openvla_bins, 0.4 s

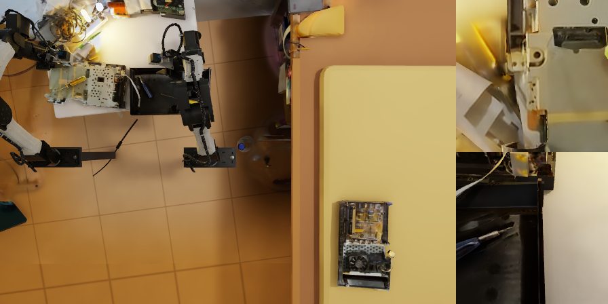R -266 -324 1251, -86 3 52, -1 -100 3, 31. L -621 -342 1229, 44 4 89, -10 99 1, 33. Camera 1300, 1 0 -100

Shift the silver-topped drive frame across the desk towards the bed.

128 128 129 128 129 128 82 128 128 129 129 129 129 90
